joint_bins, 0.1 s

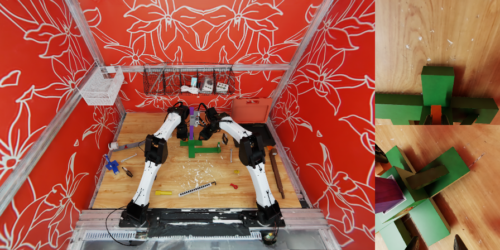R joints 25 137 121 -56 -23 -28, 458 -23 62, 9 47 -88, 84 -51 -19, 34. L joints -22 146 142 -84 9 -114, 445 89 61, -3 -15 -99, 100 3 -4, 10. Camera -138 59 881, 65 1 -76, 0 -100 -1

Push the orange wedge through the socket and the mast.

128 128 128 128 128 128 89 128 128 127 128 128 128 18
